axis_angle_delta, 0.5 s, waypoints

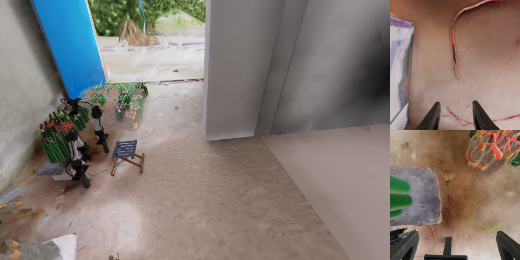R 276 -324 527, 48 0 -88, 1 -100 1, 94. L 96 -11 93, 5 -8 -100, -94 -33 -2, 41. Camera -1187 1599 1693, 0 -82 -58, -100 0 0

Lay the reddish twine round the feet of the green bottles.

left position: 0.9 -1.8 -1.9; rotation: -0.93 -0.08 0.37 2.9; gripper: 3.9
